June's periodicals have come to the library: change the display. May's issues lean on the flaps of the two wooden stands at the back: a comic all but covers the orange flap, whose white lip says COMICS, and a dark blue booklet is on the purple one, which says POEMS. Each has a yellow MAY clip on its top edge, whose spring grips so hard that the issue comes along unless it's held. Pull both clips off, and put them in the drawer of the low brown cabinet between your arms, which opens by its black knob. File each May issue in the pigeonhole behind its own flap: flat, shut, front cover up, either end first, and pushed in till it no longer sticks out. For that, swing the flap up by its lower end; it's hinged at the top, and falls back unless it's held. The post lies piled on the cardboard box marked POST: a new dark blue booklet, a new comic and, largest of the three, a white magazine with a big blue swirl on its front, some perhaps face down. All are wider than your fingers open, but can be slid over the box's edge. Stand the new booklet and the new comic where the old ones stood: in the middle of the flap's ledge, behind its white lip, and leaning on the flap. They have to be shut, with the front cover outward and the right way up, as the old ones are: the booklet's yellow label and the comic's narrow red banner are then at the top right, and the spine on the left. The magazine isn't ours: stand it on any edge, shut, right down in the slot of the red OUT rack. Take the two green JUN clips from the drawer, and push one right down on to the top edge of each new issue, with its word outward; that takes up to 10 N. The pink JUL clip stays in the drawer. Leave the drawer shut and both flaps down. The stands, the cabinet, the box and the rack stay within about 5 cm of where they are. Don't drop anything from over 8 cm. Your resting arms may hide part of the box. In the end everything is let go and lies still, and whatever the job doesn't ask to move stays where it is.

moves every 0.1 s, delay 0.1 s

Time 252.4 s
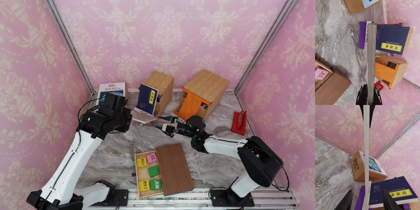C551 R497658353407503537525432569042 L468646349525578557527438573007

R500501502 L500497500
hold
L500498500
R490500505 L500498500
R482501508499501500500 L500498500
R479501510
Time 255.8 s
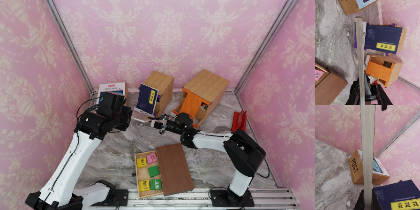C551 R485661359408505540526433570007 L468643350526575560526434571027

R500492497 L492487478496501501513
R500491497 L491487476496501502507
R500491498503499501494 L484489475494499502510
R500491497503499501494 L478495477490497504510
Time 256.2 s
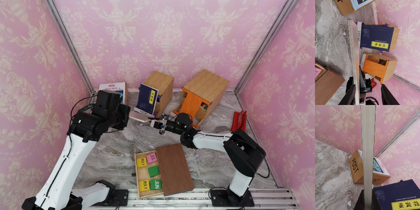C551 R485662359408506540526434571007 L467633346528571565524429566044

R500490498504499502494 L481508482488497505506
R500487498504499502494 L488518487487499505500
R514487503501498503494 L495529490486501505500
R528488508497497504494 L496528492487501505500
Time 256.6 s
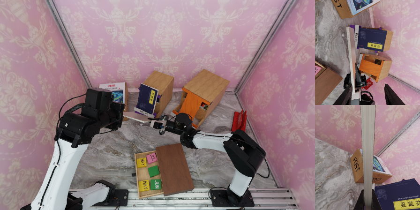C551 R485663359408508539525435572007 L463628344526571566522429567049

R540487511494495505494 L496525493488501505500
R549483510491495506494 L497525494489501505500
R549475502491493508494 L497524494489501504500
R545470492491490509494 L497523494489501504500
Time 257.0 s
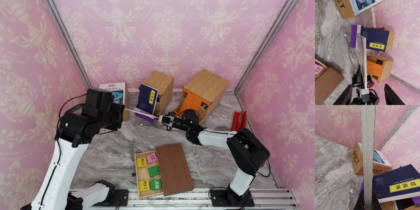C551 R499665367409511539527444579007 L463628343526572565522430568049

R529473487495490508494 L497523494489501504500
R530477487493490508494 L489530506488498505513
R534481489491491508494 L482536517487495505513
R542481490489491508494 L477542527487493505507
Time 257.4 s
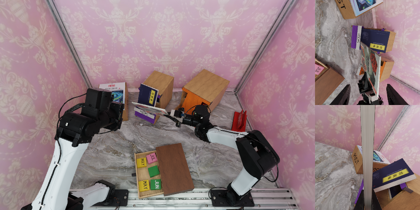C551 R508661367406509533526455586007 L460630345523573564519432570062

R534479492493494507494 L485538520488497504500
R533479491494495507494 L487537520489498503511
R534482491492496508494 L485536522490498503511
R540484493490496508494 L481542528489496503506
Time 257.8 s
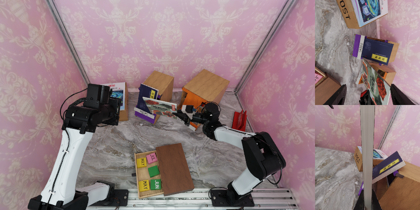C551 R520659369405507531527468591006 L455635354517576563515435574072

R532484496494498507494 L486539521489497502500
R529484498495500507494 L487539521490498502510
R528486500495501507494 L485539521491497501510
R533488503493503507494 L480543526490496501505
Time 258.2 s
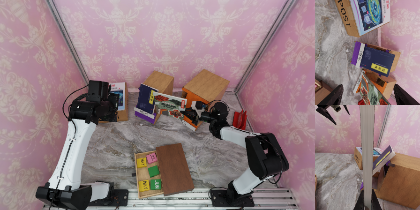C551 R530658372406505533531480593006 L450641362513577562511436576082

R528488503496503505494 L485540519489497501500
R524491502496505505494 L486541519490498501509
R522493501495506505494 L485541520490497501509
R525494502494508506494 L480546524490496501505
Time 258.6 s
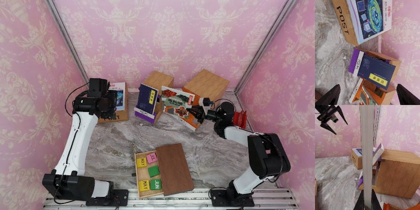C551 R538658376408503539538490592006 L445647371509578561507438578090

R521492501496507504494 L484542517490497501500
R521490502497509504494 L484543517490497501500
R521489502497510505494 L482542518491496500500
R524490503496512505494 L478547523490495500500
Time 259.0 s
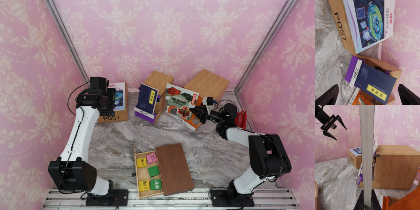C551 R544659378411504545545500589006 L440653379506579561503439579090

R520490503498510504494 L482543515490496500500
R519489504498510504494 L483542515490496500500
R520490505497511505494 L482540516492496500500
R523492506495512505494 L477546521491494500500
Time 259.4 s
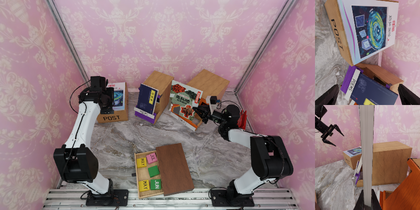C551 R549660381416504553554509584006 L435661387504581559499441581090

R519491504497510504494 L481540515491495500500
R518494507497510504494 L481538515492495500500
R518498509495509505494 L479536517493494500500
R520501512494510505494 L476538520494493500500
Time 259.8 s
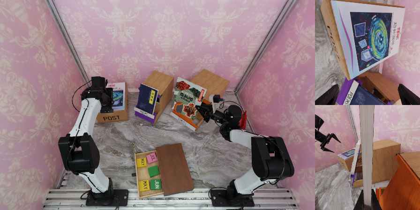C551 R554660384421505561560517578006 L430668395502582558496442582090

R518502510495508504494 L479538514492494500500
R514510510496506504494 L487532503492496500500
R510514508497504504494 L492522497493497500500
R509515507499503504494 L494518493493497500500
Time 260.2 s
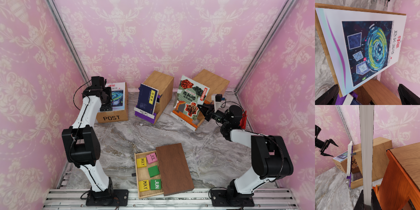C551 R557665388424507565564527572006 L426673400499582558493443582090

R508506503502502502494 L495519492493498500500
R508501500504501502494 L495520491492498500500
R507498499505501501494 L495520491492498500500
R507500499504501501494 L495521490492498499500
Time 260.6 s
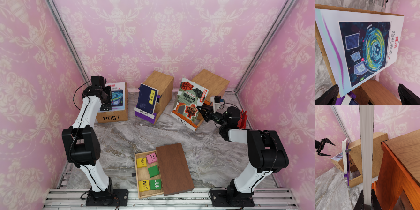C551 R558669390425507566564531570006 L426673401499581558493442581090

R506503498503501501494 L495521490492498499500
R506503498503500501494 L495521490492498499500
R506503498504500501494 L496521490491498499500
R506502498504500501494 L496521489491498500500
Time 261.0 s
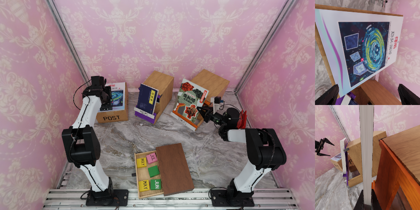C551 R559673390425508566564533569006 L426673401499581559493441581090

R505499496504500500494 L496521490491499500500
R505495496505500500494 L496521490491499500500
R505493496505500500494 L497521490491499499500
R504493496505500500494 L497521490491499499500
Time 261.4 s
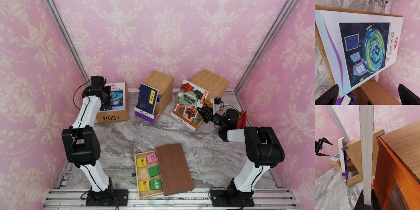C551 R559674390425507566564534569006 L425673401499581558493442581090

R504494496505500499494 L497521490491499499500
R504495496505500499494 L497521490491499499500
R504495496505500499494 L497521490492499499500
R504495496504500499494 L497521490492499500500
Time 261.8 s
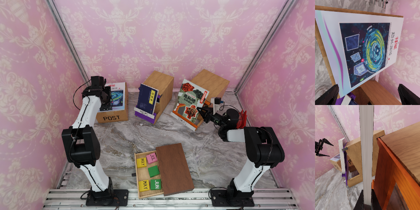C551 R559673390425507566564534569006 L425673401498582558492442581090

R504495496504500499494 L498519491492499500500
R504495496504500499494 L499518491493500500500
R504495496504500499494 L499517492493500500500
R504495495504500499494 L499516492493500500500
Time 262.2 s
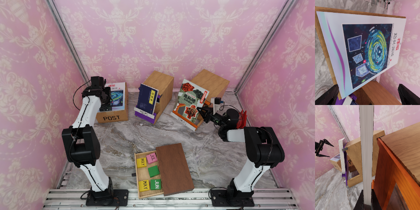C551 R559673390425507566564534569006 L425674400498582557492443582090

R504495496504500499494 L499516492493499499500
R503494496504500499494 L499516493494499499500
R503493497505500499494 L499514493494499500500
R503493497505500499494 L499514493495500500500
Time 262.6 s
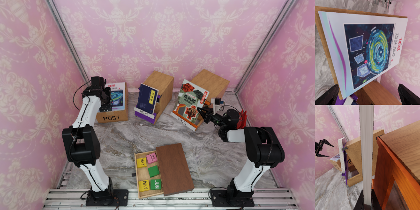C551 R559674390426507566564534569006 L425675400498583556492444582090

R503493497505500499494 L499514493495500500500
R503493497505500499494 L499514493495500500500
R503494497504500499494 L499514493495499500500
R502494497504500499494 L499514493495499500500
R501494498504499499494 L499513493495499500500
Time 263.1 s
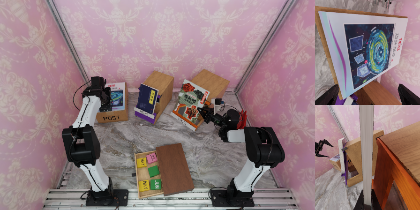C551 R560674390426507567565534569006 L425675400498583556492444582090

R501494498504499499494 L499513494495500500500
R501494498504499499494 L499513494495500500500
R501494498504499499494 L499513494495500500500
R501494498503499499494 L499513494495500499500
R501495498503499499494 L499513494495500499500
R501495498503499499494 L499512494495500500500
R501495498503500499494 L500510494496500500500
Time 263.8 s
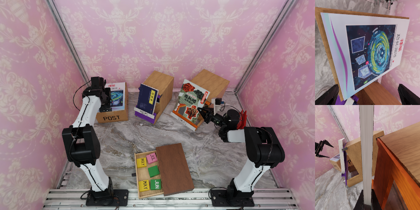C551 R560674390426506567565533569006 L424676400498583555492445583090

R501495498503500499494 L501509495496500500500
R501495498503499499494 L501509495496500500500
R502499497503499499494 L501509495496500500500
R503503496504500499494 L501509496497500500500
R503508495504500499494 L501509496497500500500
